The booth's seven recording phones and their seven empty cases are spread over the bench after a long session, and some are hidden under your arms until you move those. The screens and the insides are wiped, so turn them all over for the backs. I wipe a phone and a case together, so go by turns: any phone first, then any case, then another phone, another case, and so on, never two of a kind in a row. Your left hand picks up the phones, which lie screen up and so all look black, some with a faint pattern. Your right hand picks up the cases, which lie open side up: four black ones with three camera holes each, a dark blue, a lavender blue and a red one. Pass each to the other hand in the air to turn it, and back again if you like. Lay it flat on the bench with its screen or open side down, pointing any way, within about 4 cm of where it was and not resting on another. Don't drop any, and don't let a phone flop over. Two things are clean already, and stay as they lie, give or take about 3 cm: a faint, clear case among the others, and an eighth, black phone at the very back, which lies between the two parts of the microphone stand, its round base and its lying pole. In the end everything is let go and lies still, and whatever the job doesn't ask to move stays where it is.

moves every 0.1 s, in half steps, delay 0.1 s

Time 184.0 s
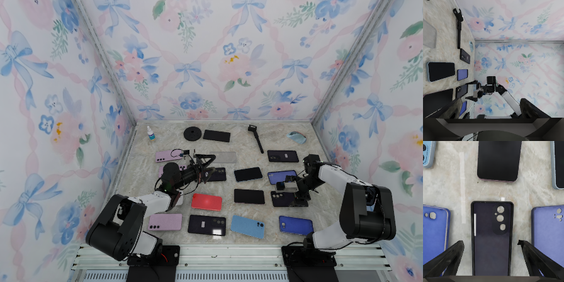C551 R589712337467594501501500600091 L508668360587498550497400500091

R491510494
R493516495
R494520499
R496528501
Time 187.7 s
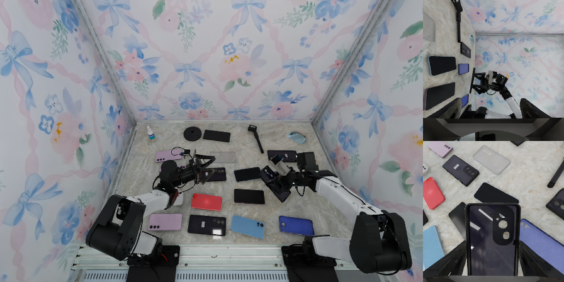C551 R565695352448575540575519564076 L508668358591499542498400501091

R405404596495558593490
R394404596490548596490
R391406591485540599490
R389402573481532602490
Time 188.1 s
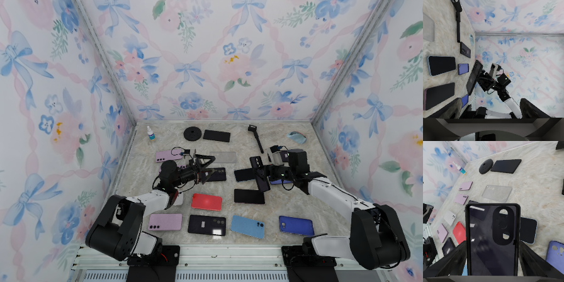C551 R550687362433556549574555539076 L508668358591499542498400501091

R389392560478524604490
R389384540474516605490
R391380526470508604490
R405384509470500596490
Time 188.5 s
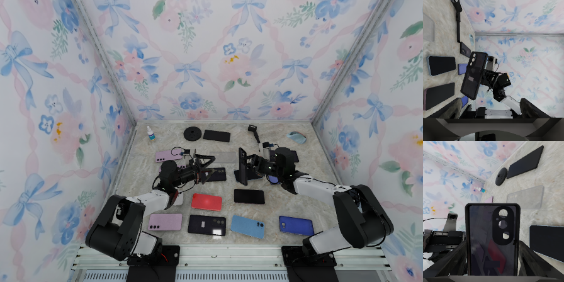C551 R533680368419533549545588515076 L508668358591499542498400501091

R419388497473494589490
R445400498483496568490
R468414498494498552490
R487428504504502535490
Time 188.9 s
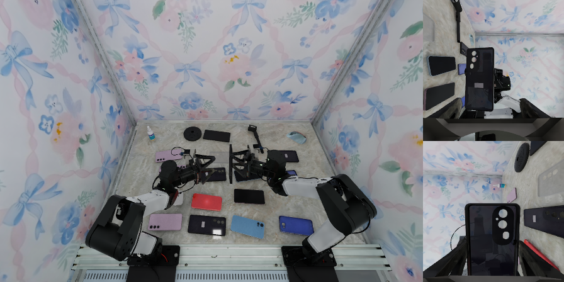C551 R521672367410512542511599496076 L508668358591499542498400501091

R497444507510504522490
R500456510512504514490
R500464508514504511490
R500466508514504511490
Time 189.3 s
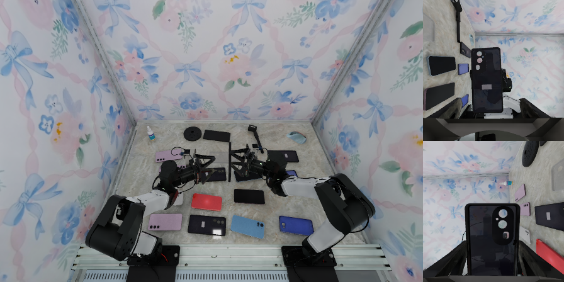C551 R520668366409506542503600492076 L508668358591499542498400501091

R500466510515504509490
R500470508513504507490
R502474509511504506490
R501480506509502504490
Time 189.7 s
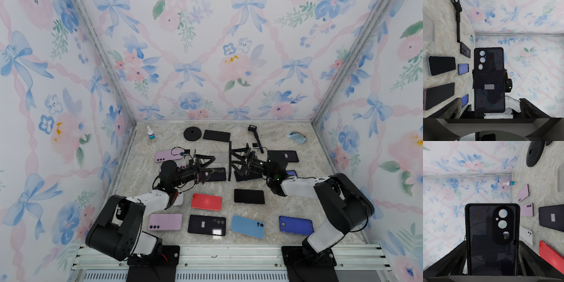C551 R520666366409502542500600495076 L508668358591499542498400501091

R501486506506502503490
R501492506
R501498506
R501498504
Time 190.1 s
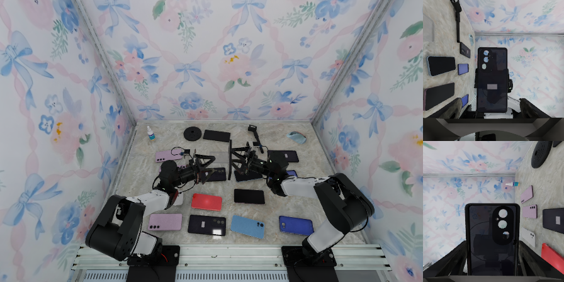C551 R520665367409499542499600498076 L508668358591499542498400501091

R499498504
R499496504
R500496502
R500498502
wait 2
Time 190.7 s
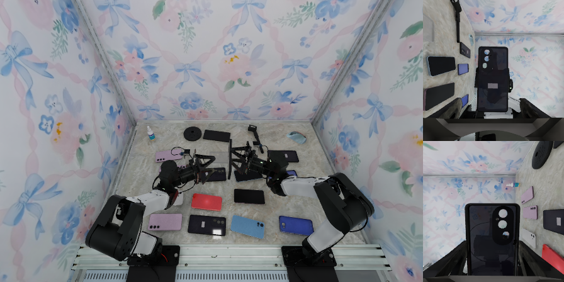C551 R520664367409499542498600499076 L508667358591499542498400501091

L512500502
L524498502
L544498506500496500500
L561504510498494502500
L548514513496492501500
L527518517495490503500
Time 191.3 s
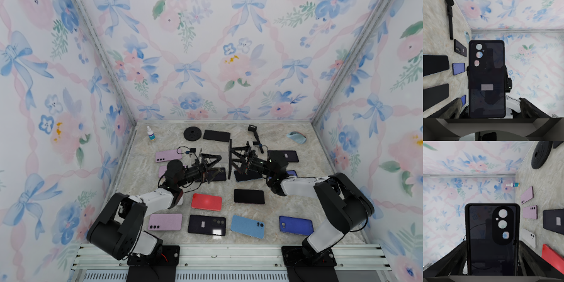C551 R520664367409499542498600498076 L515665357592497540497400498091

L507518518495490503500
L501514514497492504500
L500516512497494504500
L500518508495496503500
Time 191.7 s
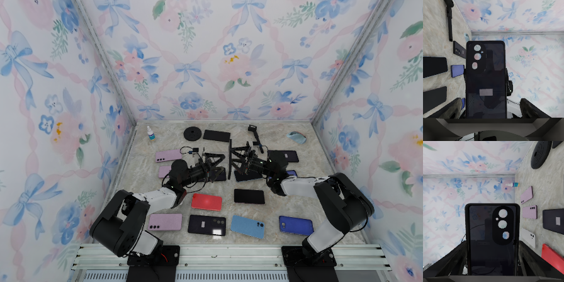C551 R520664367409500542499600498076 L517665358590497543497400498091

L501520506
L501520504
L513518505
L524512504
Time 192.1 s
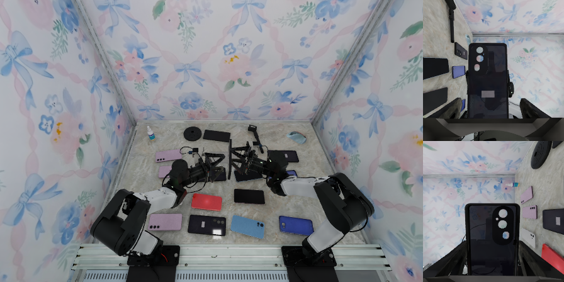C551 R520664367409500542499600498076 L517666359590498544498400499091

L534506504
L536500505
L523500506
L511502504
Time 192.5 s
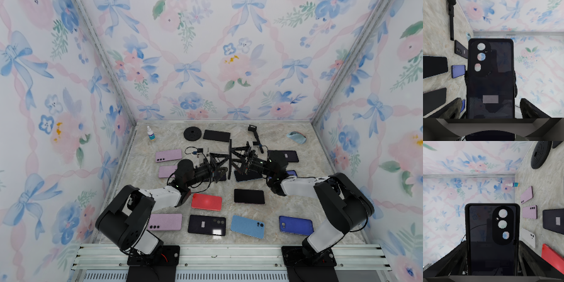C551 R520664367409500542499600498076 L522667359590499543499400500091

L501502504
hold
hold
hold
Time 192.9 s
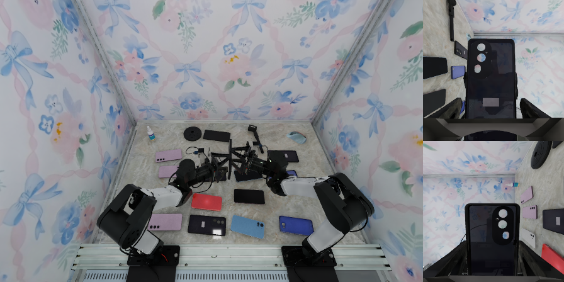C551 R520664367409500542499600498076 L523667360590499545499400501091

hold
L500500500500502500460
L500500500500502500460
L500498500500502500460
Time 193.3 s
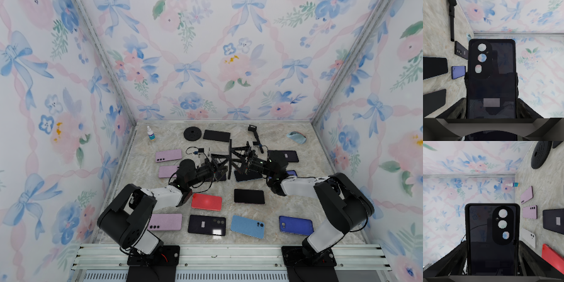C551 R520664367409499542499600498076 L523667360590499545499400501076

L500500500500500500460
L500500500500500500460
R500500500502500500516
R502500498502500500516
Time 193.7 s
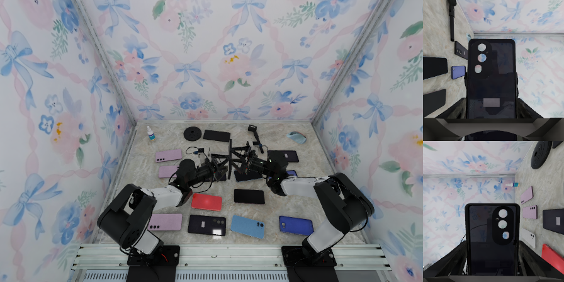C551 R520664367409499542499600498076 L523667360590499545499400501076

R507500495502500500515
R512500490
R536502472
R561502455
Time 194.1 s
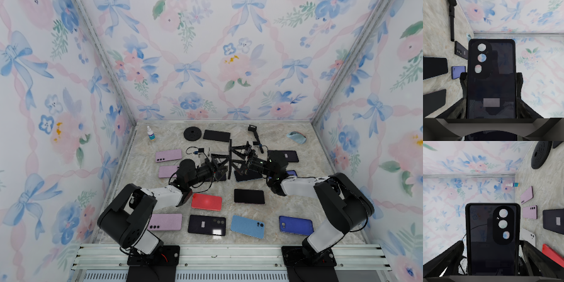C551 R520664367410499543499600498091 L523667360590499545499400501076

R589500450500504500500 L502500500502500500490
R598492455502506500500 L506500503504500503490
R607484492502514500500 L530504514511504516490
R615484526498524500500 L553506522517506528490
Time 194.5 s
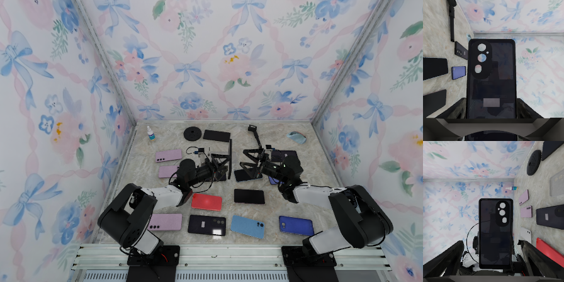C551 R534662363412498548498600500091 L523667361590500544500400499076

R631486551494534499500 L587516525528512548490
R641488559490540498500 L603532524535516564490
R652476557492544500500 L610548513540522577490
R657466552494546501500 L606560502543526583490
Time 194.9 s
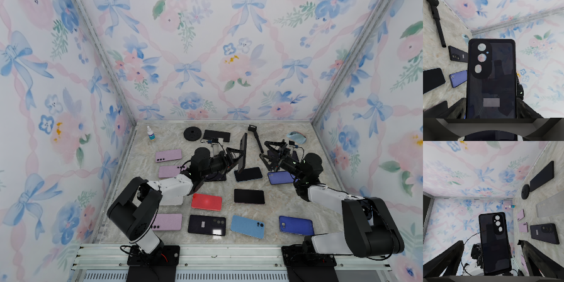C551 R558658372425497566498600502091 L539664365592508538517403481076

R662464535494546501500 L597572484545534588490
R664466525494546501500 L591578470546540588490
R666468507493546503500 L592592466547546586490
R664468496493546503500 L596600467547548584490
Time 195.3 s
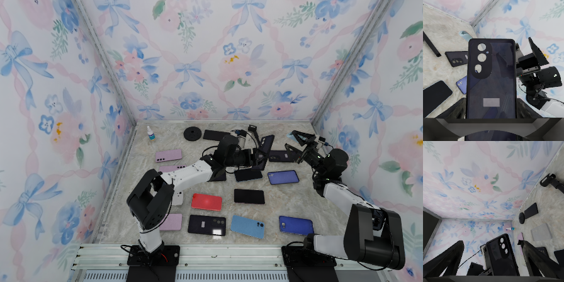C551 R586650379448497585499600503091 L558667364591532527541423451076

R658468481493544503500 L596618463546554582490
R652466472493544503500 L593630459544556580490
R618474469493534505500 L580640444544562578490
R587484472493526505500 L568644431543566575490
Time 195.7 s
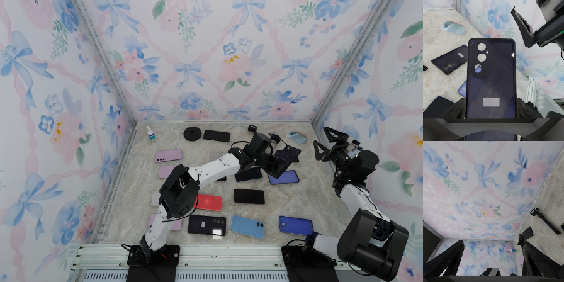C551 R614643376474497596500600504091 L579679360582555515544456422076

R542498481493512505500 L547648415541572573490
R516504491493504505500 L530648404540574571490
R501504496 L503648409533568563490
R497500495 L485644420526558556490
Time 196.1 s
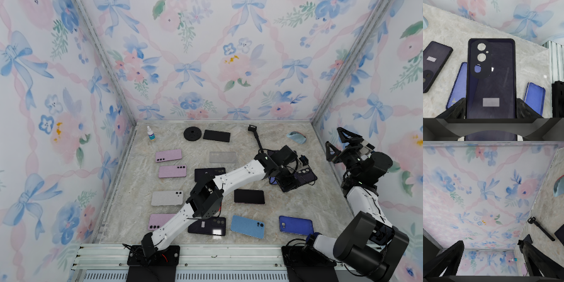C551 R622642374482498598498600501091 L593697348567574505521487403076

R497498495 L467636447514538543490
R497498495 L468620474509522528490
R499498496 L473594491503510517490
R500498498 L482570501502504509490
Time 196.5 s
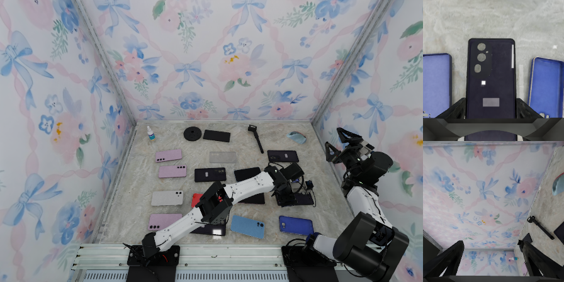C551 R622642374482499598498600500091 L591717338552585498501497400076

L497528506
L501514506
L493512503
L489512502
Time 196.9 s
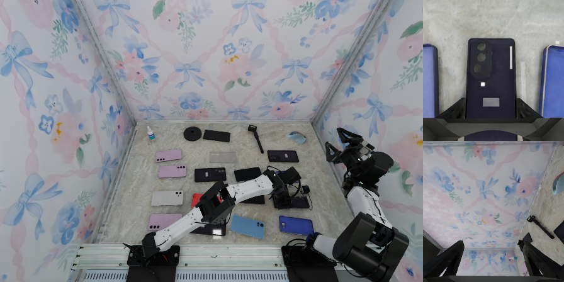C551 R622642374481499598498600500091 L591723338552586498499499400076

L487510502497498506490
L486512499497498506490
L486512499497498506490
L486512499497498506490
L486510499497498506490
L486510499497498506490
L486510499497498506490
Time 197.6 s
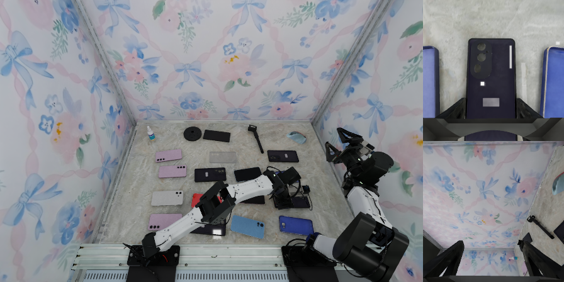C551 R622642373481499598498600500091 L591723338552585499498500400076

L486510499497498506490
L486510499497498507490
L488510498497498506490
L490510498497498506490
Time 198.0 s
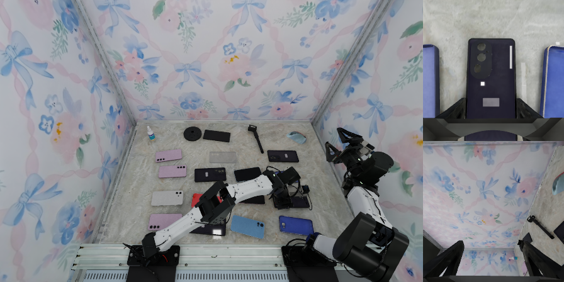C551 R622642373481499598498600500091 L590723338552585499499499400076

L492510499
L492508499
L494508497
L494508497
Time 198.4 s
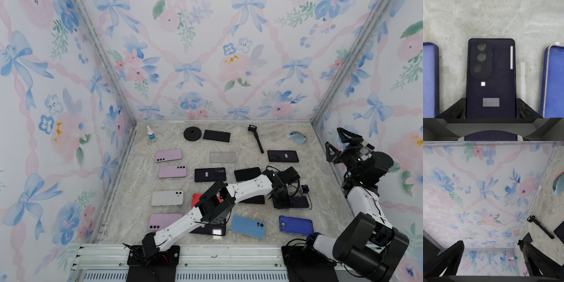C551 R622642373481499598498600500091 L590723338552585498500498400076

L494506497
L496486497500500502516
L498466498500500502516
L496458497500500502515
L508450501
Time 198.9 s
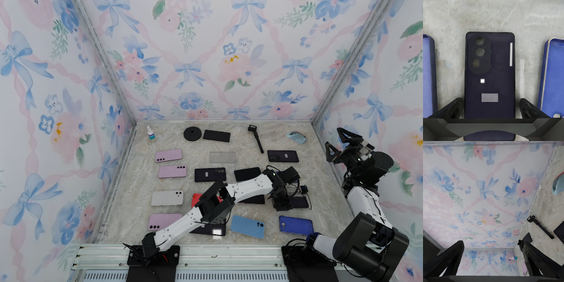C551 R622642373481499598498600500091 L587723337547588497500497400091

L507430505504502491500
L503404507504502489500
L483388525507502485500
L464380540508504481500
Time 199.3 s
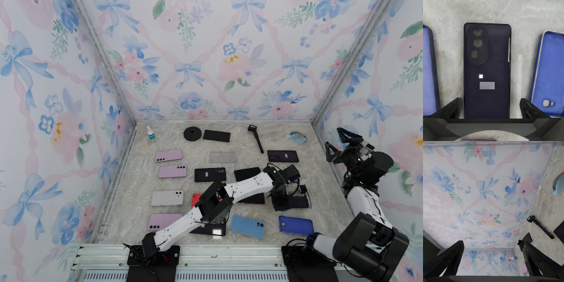C551 R622642373481499598498600500091 L583720337542591495500495400091

L429392552508506479500
L410404558508508477500
L398424546511510474500
L400436536512512470500
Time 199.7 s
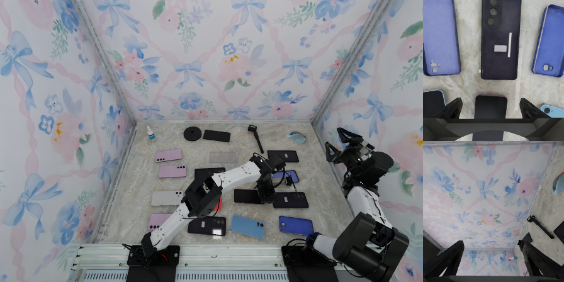C551 R622642373481499598498600500091 L563714343537593494502493400091

L402450514514514468500
L407454505515516464500
L435456500517516465500
L461456501517514465500
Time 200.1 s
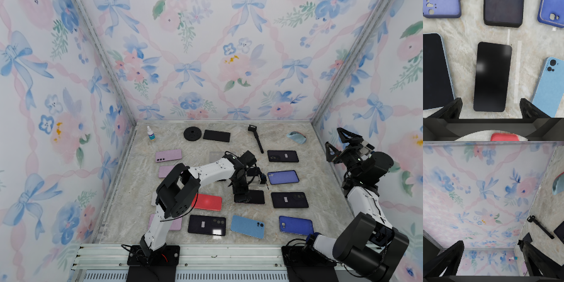C551 R622642373481499598498600500091 L536714343536593491502490400091

L508454510519514465500
L532454512516512468500
L546454517516510470500
L544454516513508474500
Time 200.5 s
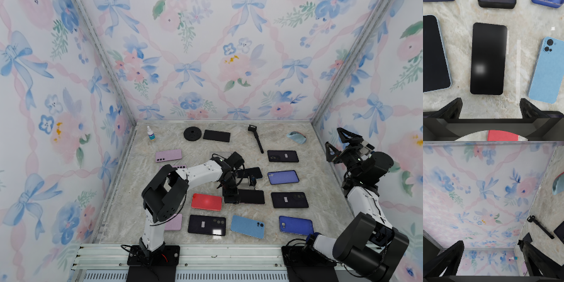C551 R622642373481499598498600500091 L530714342540591492498492400091

L540456514513506476500
L538458513511506476500
L534460513510504478500
L527466509509504483500
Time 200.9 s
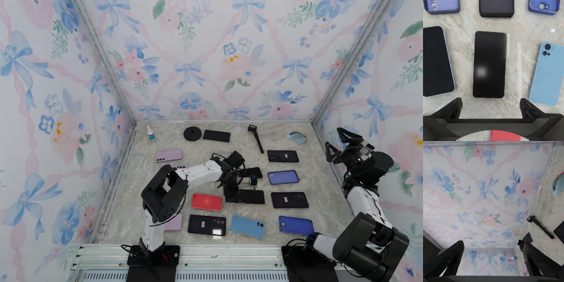C551 R622642373481499598498600500091 L533711343546589494496495400091

L517480507506502489500
L507494503
L504502501
L500504498
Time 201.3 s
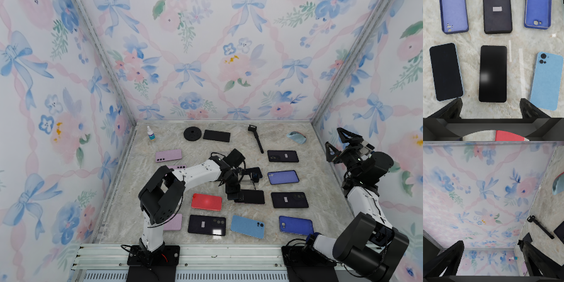C551 R622642373481499598498600500091 L535708344551586496494498400091

L498506498
L496506499
L496506499
L496506499
L496506499
L496506497
L498506498
L498504500
hold
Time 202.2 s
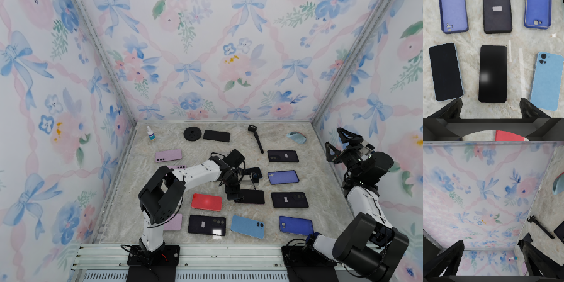C551 R622642373481499598498600500091 L535708344551586496494498400091

hold
L506514499
L514526499
L529550499500502502500
L539574497
L536580495
L527570499500502502500
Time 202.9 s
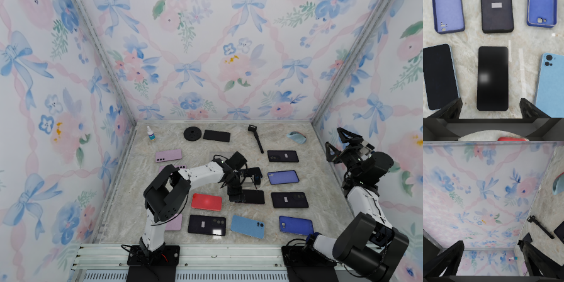C551 R622642373481499598498600500091 L539714343550586494493497400091

L515548507
L510540510
L507532507
L503526505
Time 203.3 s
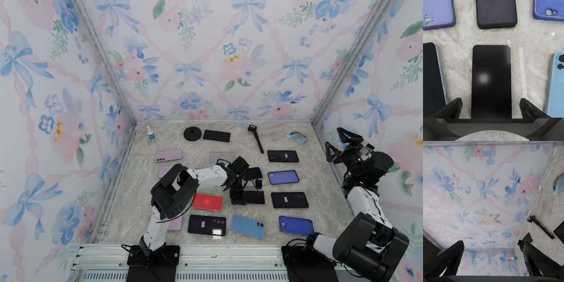C551 R622642373481499598498600500091 L541720343550586494492498400091

L502522502
L500518502
L498520500
L498520500
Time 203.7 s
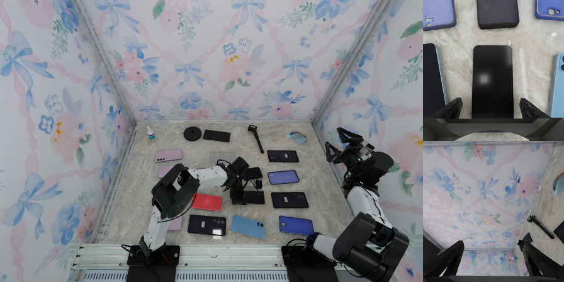C551 R622642373481499598498600500091 L542721344551586494492498400091

L498518500
L498512500
L500506500
hold
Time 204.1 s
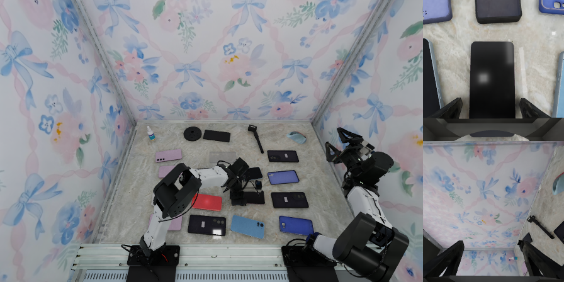C551 R622642373481499598498600500091 L541723344550586494492498400091

hold
hold
hold
L500500500500500500460
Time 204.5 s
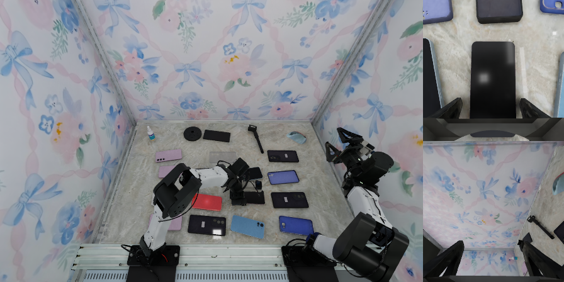C551 R622642373481499598498600500091 L541723344550587495493498400091

L500500500500500500460
L500500500500500500460
L500500500500500500460
L500500500500500500460
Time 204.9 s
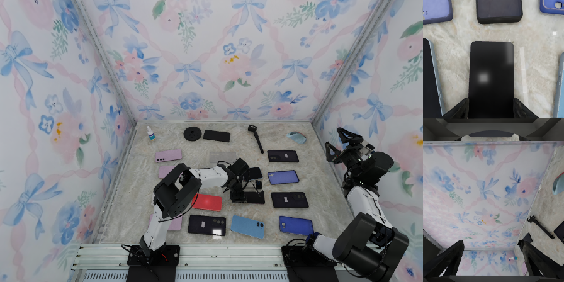C551 R622642373481499598498600500091 L541723344550587495493498400068

L500500500500500500460
L500484500
L500470500
R494502499 L498430500
R490502498500498500500 L498392500498498498490
R457512492500488500500 L495370505490488488490
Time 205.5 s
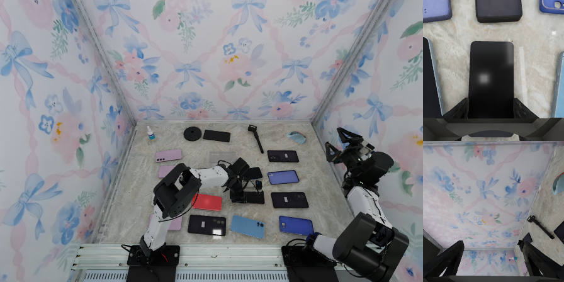C551 R622642373481499598498600500091 L540723343548588493493496400068

R425520486500480500500 L496352511485480473490
R375536474500466500500 L493358517470464456490
R339552468500454502500 L486370522456452443490
R322560462498448502500 L479386523445444435490
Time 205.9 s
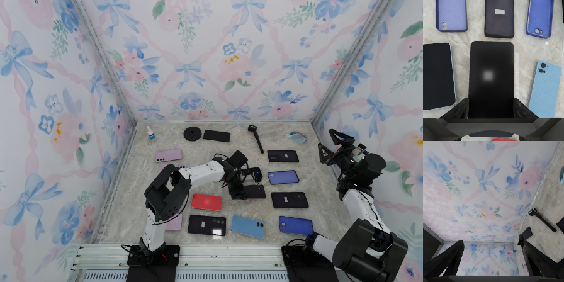C551 R610644372471498596498600501091 L538709344555583491504487401068

R320560462498448502500 L484392521440442428490
R322556460498450500500 L494384521441440422490
R325554459500452500500 L501370527445440416490
R330556460500454500500 L502356535447440413490
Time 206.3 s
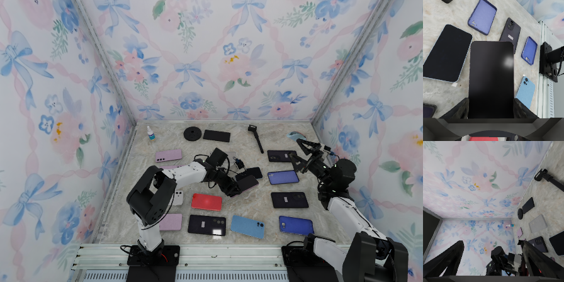C551 R579652366442499582497600499091 L532705345575566492532453418068

R336558463502458498500 L500348541452440411490
R345560471500460498500 L496346544454440412490
R349558471500462498500 L491344545455440412490
R382544476504472499500 L487340546459438413490
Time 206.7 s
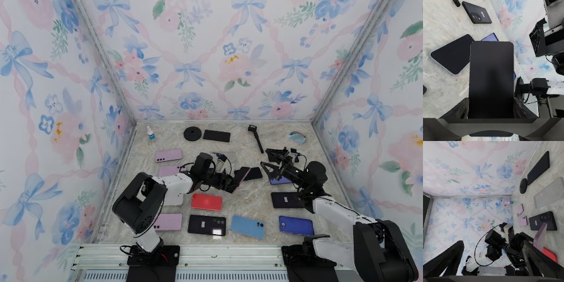C551 R550660360421500561498600497091 L529696348591541507539421453068

R410530481506480499500 L481336549461436413490
R454508493510492500500 L474336552467436418490
R480496500510500502500 L472338552470436421490
R495492505508502500500 L475354544482448435490
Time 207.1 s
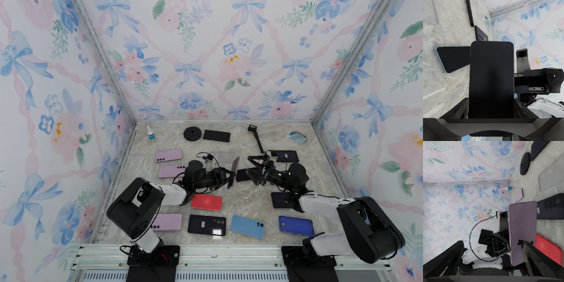C551 R536666357414500550498600496091 L526685355592518534521402495068

R497496504506502499500 L479372535492460446490
R496502501 L485394524503474460490
R496506501 L489410516511484472490
R496506499 L492420511516490479490
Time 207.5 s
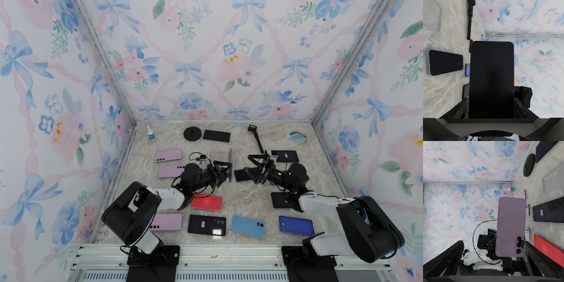C551 R536664357414499551498600499091 L524679358588510547507401508068

R498508500 L495420507522494482490
R500504500 L495422503524496482490
R500504500 L497422504524498482490
R500504500 L498428502521498484490
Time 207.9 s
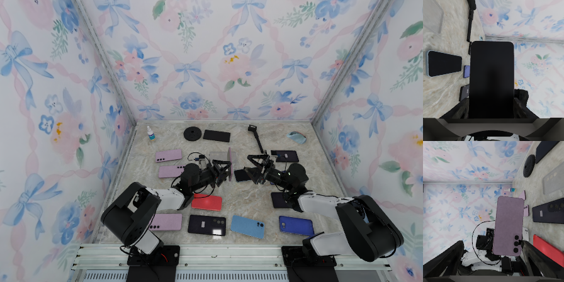C551 R536665357414499551498600500091 L524676359587508549504400509068

L500446502516500489490
L500468502511500494490
L501484504507500497490
L501494504
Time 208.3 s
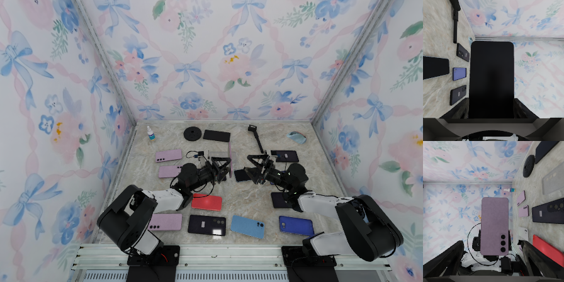C551 R536665357414499551499600500091 L523669359587499550498400501068

L501496504
hold
hold
hold
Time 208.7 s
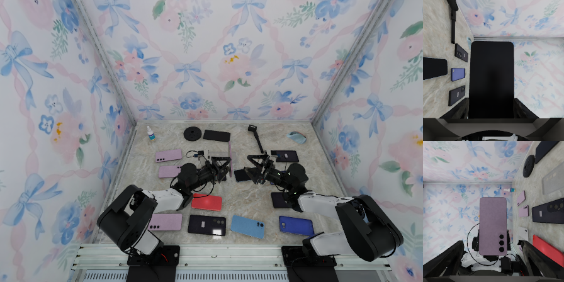C551 R536665357414499551499600500091 L523668359587498550498400500068

L502504502
L502506500
L502508500
L500506500
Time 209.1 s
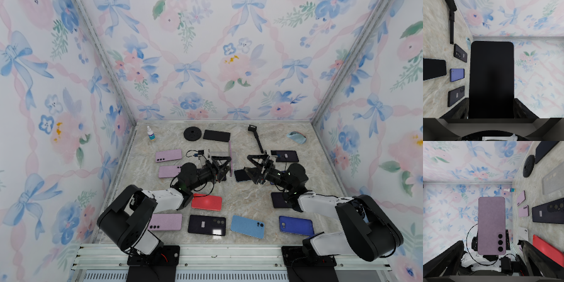C551 R536665357414499551499600500091 L523667360587497550497400499068

L500508502
L500506500
L502506500
L500506500
L500506500
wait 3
R489502506
R479500514
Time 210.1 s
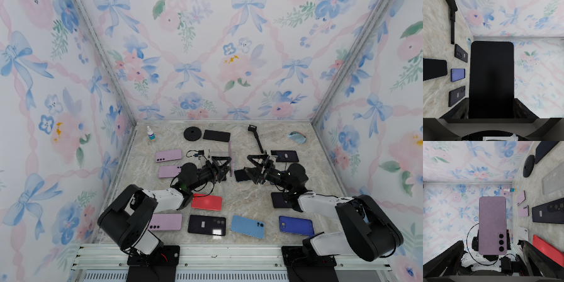C551 R536665357414499551499600499091 L524668360587498550498400499068

R456496528502502500500
R440484546506506503500
R444480547507508503500
R459480543509510504500
